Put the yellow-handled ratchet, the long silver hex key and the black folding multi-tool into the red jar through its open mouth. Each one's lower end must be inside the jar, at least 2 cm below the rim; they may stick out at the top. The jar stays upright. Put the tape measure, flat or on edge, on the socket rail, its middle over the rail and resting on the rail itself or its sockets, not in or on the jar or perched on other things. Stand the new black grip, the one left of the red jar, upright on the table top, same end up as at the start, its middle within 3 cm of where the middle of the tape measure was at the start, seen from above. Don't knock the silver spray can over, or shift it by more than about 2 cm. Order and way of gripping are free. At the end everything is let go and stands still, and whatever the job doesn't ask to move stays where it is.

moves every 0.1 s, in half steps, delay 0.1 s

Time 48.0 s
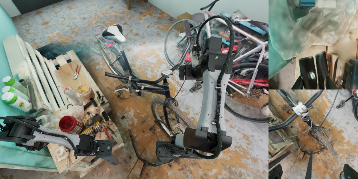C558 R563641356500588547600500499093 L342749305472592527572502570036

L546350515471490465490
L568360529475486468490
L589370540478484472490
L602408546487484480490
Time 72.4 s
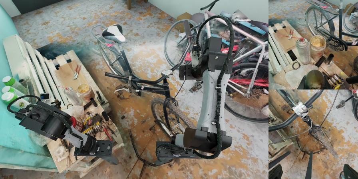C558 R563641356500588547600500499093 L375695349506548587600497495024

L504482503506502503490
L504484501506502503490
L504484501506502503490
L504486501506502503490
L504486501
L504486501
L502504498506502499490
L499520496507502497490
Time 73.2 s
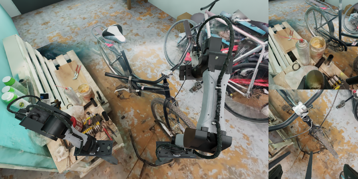C558 R563641356500588547600500499093 L375694349506547588600497495024

L497544493509502493490
L497566491510502489490
L500572490510502489490
L497566491511504492490
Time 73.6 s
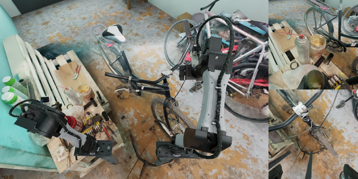C558 R563641356500588547600500499093 L375702348508545589600492496024

L495558493513504496490
L497554491512504498490
L499550492510504500490
L504548490510504500490
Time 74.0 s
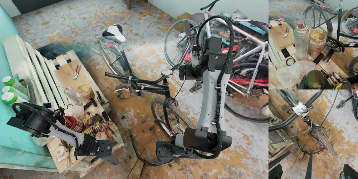C558 R563641356500588547600500499093 L374715345509543590599486496024

L506548489508504499490
L508546489508504499490
L507528493508504501490
L507522495508504501490
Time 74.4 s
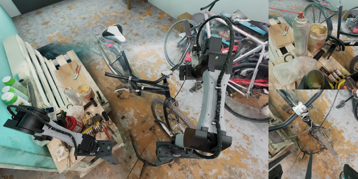C558 R563641356500588547600500499093 L374723343510542590599485496024

L507518495508504501490
L507522493506502499490
L509518495
L507514497506502499490
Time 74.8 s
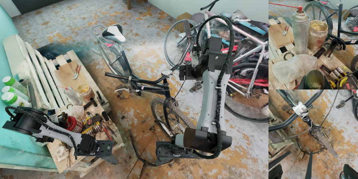C558 R563641356500588547600500499093 L374726342510541590599487495024

L509512497506502499490
L509516495505502497490
L509518495505502497490
L509518495
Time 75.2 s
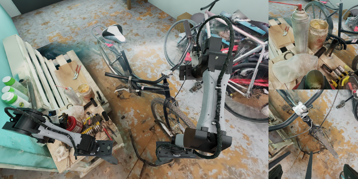C558 R563641356500588547600500499093 L374728342510541591599488495024

L509512495503502496519
L509508497503500496519
L509504497503500494517
L510506498501500494500
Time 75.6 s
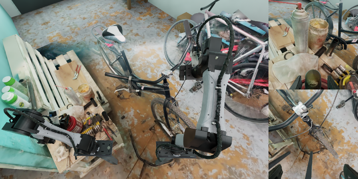C558 R563641356500588547600500499093 L374729341510539591599489494041

L512508498499500492500
L510508498499500492500
L512508498499500492500
L512508498499500492500
L512508498499500492500
L512508498499500492500
L512508498499500492500
L512508498499500492500
L510508498499500494500
L509506497
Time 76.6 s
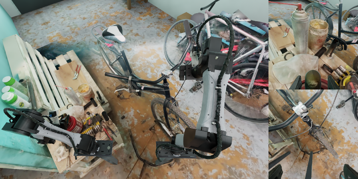C558 R563641356500588547600500499093 L374729341510539592599489494041

L507504497
L506504499
L506504499
L506504499
L504502499
L504502499
L506502499
L504502499
L504502499
L504502499
L504502499
L504502499
L504502499
L504502499
L504502499
L504502499
L504502499
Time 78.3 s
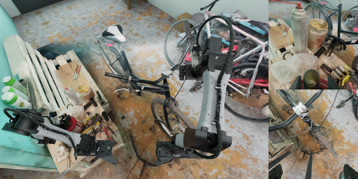C558 R563641356500588547600500499093 L375729341510539592599488494041

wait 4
L501484492495502503500
L500466484489504508500
L500432472479506517500
L496404463471508528500
L513416468463514529500
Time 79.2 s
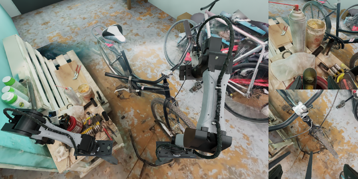C558 R563641356500588547600500499093 L375721338510544589599492493041

L534446475454518523500
L559484487447520514500
L570502495444522511500
L575508500443524513500
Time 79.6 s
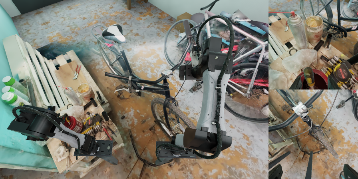C558 R563641356500588547600500499093 L379713337511558581599501486041

L571510497441522513500
L566512494443520515500
L562514489443516517500
L561520483442516519483
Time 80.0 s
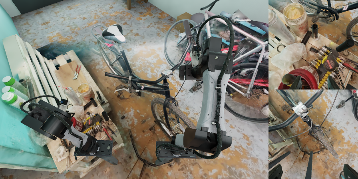C558 R563641356500588547600500499093 L394713339519578560595502468041

L560524479444514522483
L559534473446516524491
L556542466447516526500
L549552459453514527500
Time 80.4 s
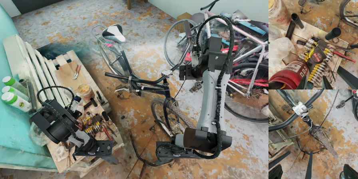C558 R563641356500588547600500499093 L407718338520591536588499453025

L539556458461512530500
L524550463469510532500
L516550472477512533500
L515552480481512533500
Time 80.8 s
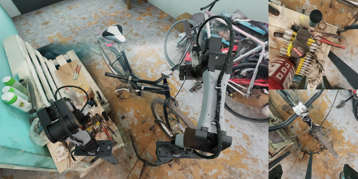C558 R563641356500588547600500499093 L417726331517597517583495445025

L520558479481514531500
L518562478483512532500
L513562484489512535500
L510564487492512535500
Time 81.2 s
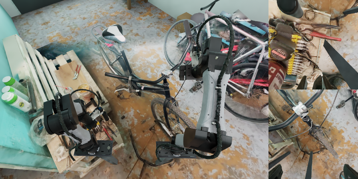C558 R563641356500588547600500499093 L425736324510600501576493435025

L498544502499506530500
L491546509510504530500
L488554510516504529500
L496570497514510528500
